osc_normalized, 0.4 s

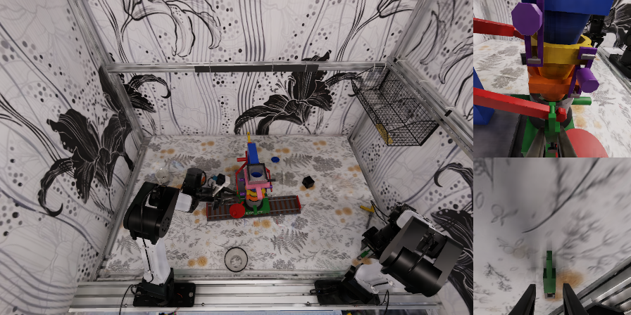R 128 -421 29, -7 12 -99, -87 -49 0, 29. L 323 65 111, 4 -98 -21, -99 -6 8, 12. Camera -129 58 897, 64 0 -77, -1 -100 -1

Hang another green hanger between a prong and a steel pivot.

[-0.002, 0.002, -0.027, 0.000, 0.000, 0.000, 0.33, 0.000, 0.000, 0.000, 0.000, 0.000, 0.000, 1.00]
